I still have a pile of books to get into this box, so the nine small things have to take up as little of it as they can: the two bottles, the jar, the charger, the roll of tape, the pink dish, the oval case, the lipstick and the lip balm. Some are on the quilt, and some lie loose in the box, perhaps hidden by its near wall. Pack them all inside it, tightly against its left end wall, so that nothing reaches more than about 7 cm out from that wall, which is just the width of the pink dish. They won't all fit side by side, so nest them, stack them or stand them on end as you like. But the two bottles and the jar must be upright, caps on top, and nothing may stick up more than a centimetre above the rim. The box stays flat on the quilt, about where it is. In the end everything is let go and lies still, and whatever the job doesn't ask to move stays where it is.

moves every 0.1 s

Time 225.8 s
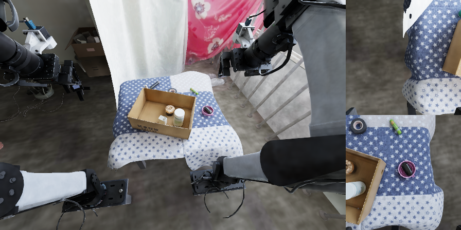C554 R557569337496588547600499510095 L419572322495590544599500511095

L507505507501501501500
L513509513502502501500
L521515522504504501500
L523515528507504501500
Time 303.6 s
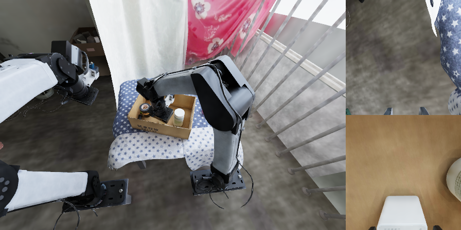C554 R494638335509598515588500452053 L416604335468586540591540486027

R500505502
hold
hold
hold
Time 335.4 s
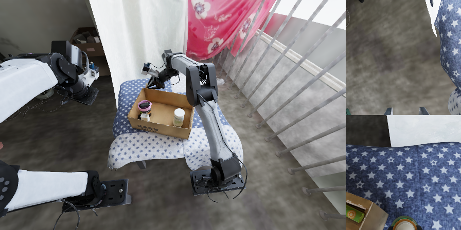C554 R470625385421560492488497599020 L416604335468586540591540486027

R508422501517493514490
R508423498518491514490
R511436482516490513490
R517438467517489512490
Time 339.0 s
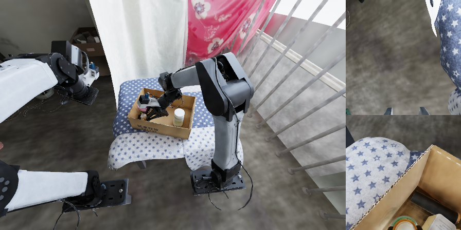C554 R474628331429561465455499589020 L416604335468586540591540486027

R487502503
R486502503
R486502503
R487502504
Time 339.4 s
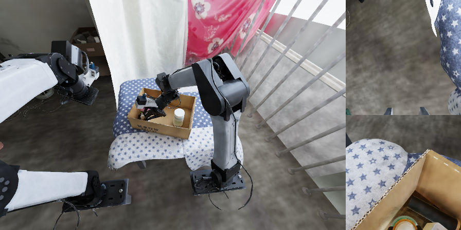C554 R471630331429561465455500589020 L416604335468586540591540486027

R489501503
R492500503
R494499502
R495499502
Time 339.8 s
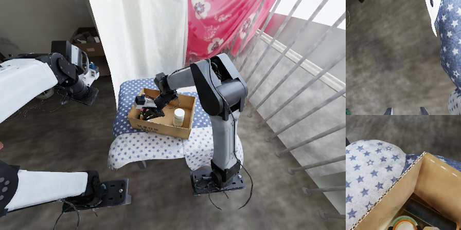C554 R470630331429561465455500589020 L416604335468586540591540486027

R495499502
R496499501
R498499499
R499499498
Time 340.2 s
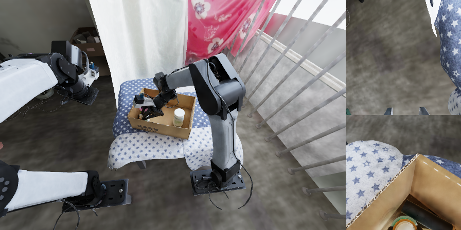C554 R469630332429561465455500590020 L416604335468586540591540486027

R500499498
R500499498
R500499498
R499499499
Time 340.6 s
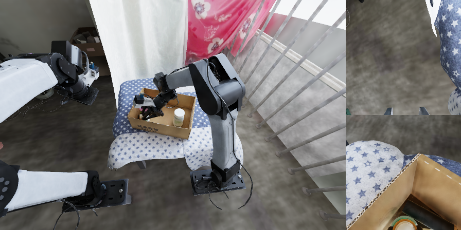C554 R469630332429561464455501590020 L416604335468586540591540486027

R499498499
hold
hold
hold
hold
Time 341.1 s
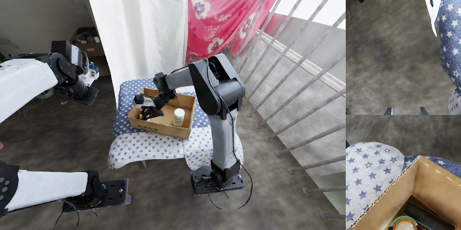C554 R469630332429560464455501589020 L416604335468586540591540486027

hold
R500500500501500500516
R500500500501500500516
R500500500501500500511
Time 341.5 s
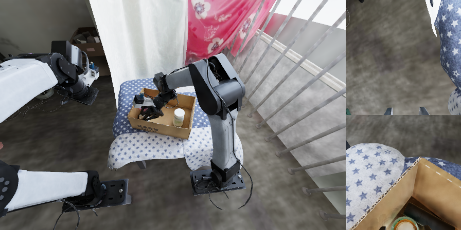C554 R469630331429560463455501589035 L416604335468586540591540486027

hold
hold
hold
hold
hold
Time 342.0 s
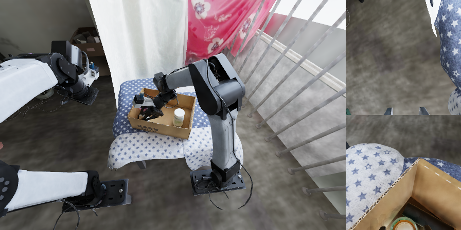C554 R468630331428560464455501589035 L416604335468586540591540486027

R503498501
R505496502502500499500
R510488505501501499500
R516479507501502498500
R526471508501509495500
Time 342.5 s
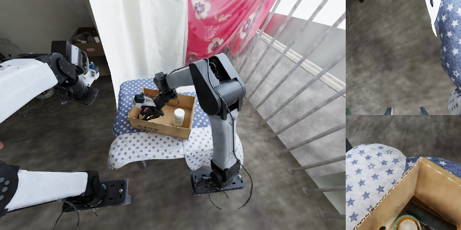C554 R470628331429560463456503590035 L416604335468586540591540486027

R536466511502516492500
R542469509501522489500
R544480504499525486500
R543491502497526485500
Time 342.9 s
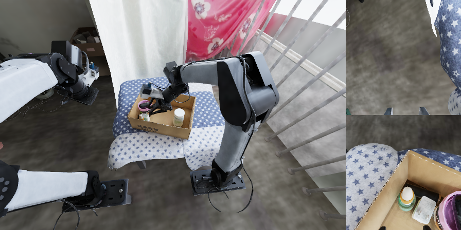C554 R481617333428566479474502597035 L416604335468586540591540486027

R541496504498526485500
R541497506499527485500
R541496506499528485500
R543497505499528485500
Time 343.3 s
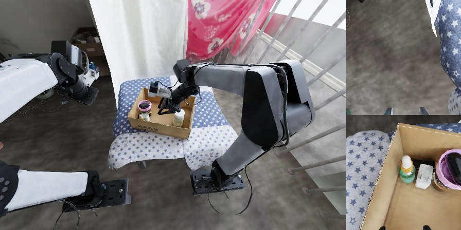C554 R492614332433574494499507600035 L416604335468586540591540486027

R544497505499528484500
R545499504499527485500
R544500503499524486500
R539502502499520487500
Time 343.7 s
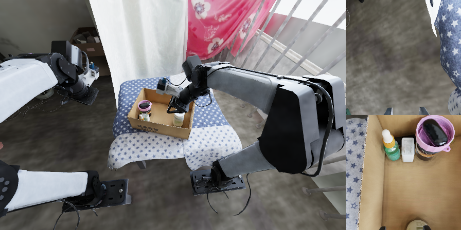C554 R503612333443581509523505597035 L416604335468586540591540486027

R534502503500516490500
R529504504500512492500
R527504504500510493500
R523503504501508494500
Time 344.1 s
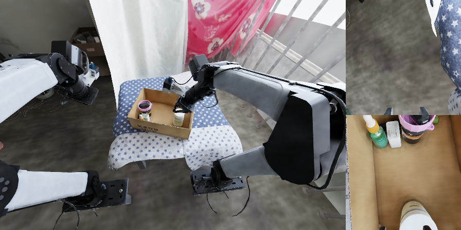C554 R510611334449585515533504594035 L416604335468586540591540486027

R520502502501506495500
R518501502501506496500
R518501502501505496500
R518502502501505496500
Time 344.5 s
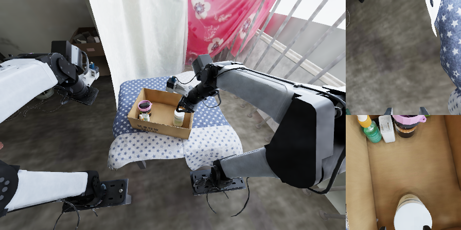C554 R513611334451585517537503593035 L416604335468586540591540486027

R516502502501504496500
R512502501501503496500
R510502501501502496500
R509502501501502497500
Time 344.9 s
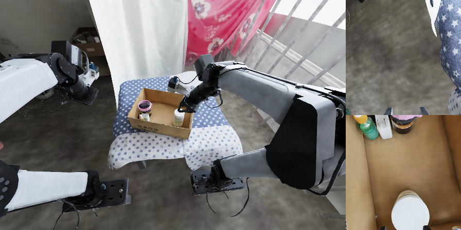C554 R514611334452586517539503592035 L416604335468586540591540486027

R508502502502502497500
R508502502502502497500
R507501502502501498500
R505500502
